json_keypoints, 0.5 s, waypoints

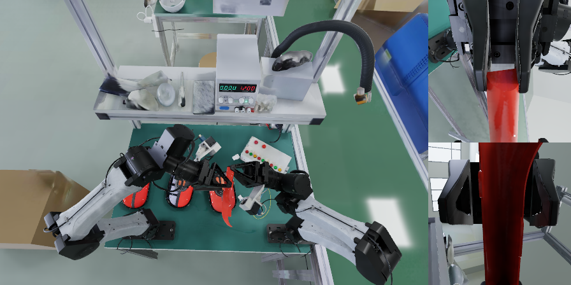R 121 -21 361, 6 91 41, -15 -40 90, 18. L 69 9 364, -21 -86 -46, -16 -44 88, 55. Camera -147 31 971, 50 1 -86, 2 -100 1
{"right": {"points": [113.9, -129.6, 311.4, 123.6, -13.0, 343.8, 117.7, -28.2, 378.2]}, "left": {"points": [93.5, 112.0, 419.9, 62.8, -7.7, 397.2, 74.7, 25.1, 331.1]}}

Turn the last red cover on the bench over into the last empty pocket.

{"right": {"points": [114.2, -129.8, 311.6, 123.4, -14.3, 346.6, 118.5, -27.2, 375.8]}, "left": {"points": [95.1, 107.8, 418.5, 68.8, -9.2, 388.2, 77.7, 17.8, 335.4]}}
